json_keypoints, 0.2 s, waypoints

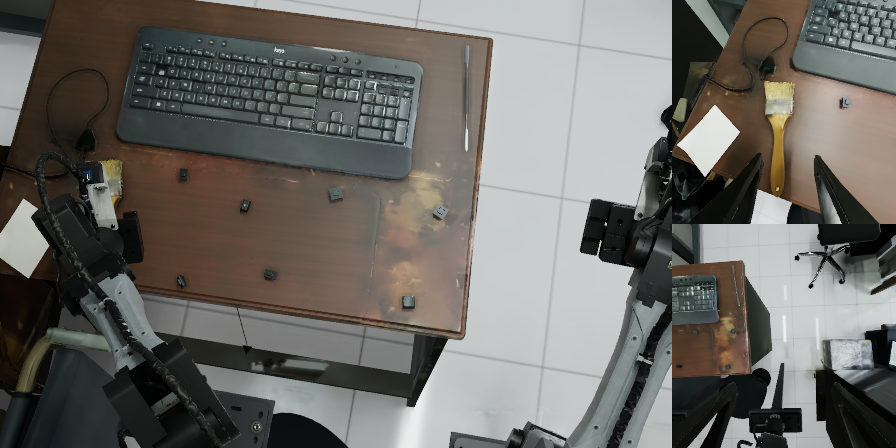R 275 -279 312, 45 -1 -89, -3 -100 -1, 93. L 243 399 77, 61 18 -77, 29 -96 0, 55. Camera -141 7 1467, 30 5 -95, 17 -99 0
{"right": {"points": [220.7, -278.7, 418.6, 276.6, -222.9, 312.0, 273.1, -336.0, 311.1]}, "left": {"points": [170.4, 376.9, 170.2, 254.0, 363.1, 77.3, 232.0, 434.7, 77.1]}}

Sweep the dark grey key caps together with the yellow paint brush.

{"left": {"points": [172.2, 381.4, 169.5, 263.7, 371.2, 84.0, 243.0, 442.3, 85.5]}}
